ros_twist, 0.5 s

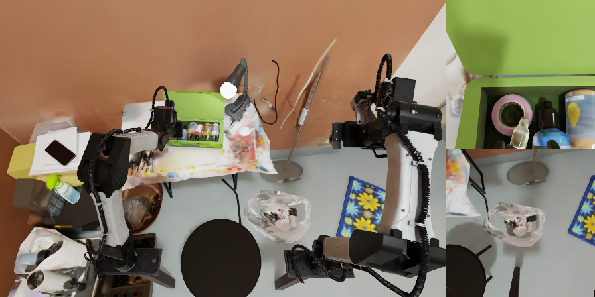R 274 -361 312, 47 -1 -88, -4 -100 -1, 94. L 530 213 75, 78 -6 -63, -7 -100 2, 28. Camera -136 -17 855, 57 2 -82, 2 -100 -2

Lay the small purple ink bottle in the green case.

right_twist: {linear: {x: 0.000, y: 0.000, z: 0.000}, angular: {x: 0.00, y: 0.00, z: 0.00}}
right_gripper: {position: 0.094}
left_twist: {linear: {x: -0.075, y: 0.074, z: 0.065}, angular: {x: -0.07, y: -0.24, z: -0.16}}
left_gripper: {position: 0.035}
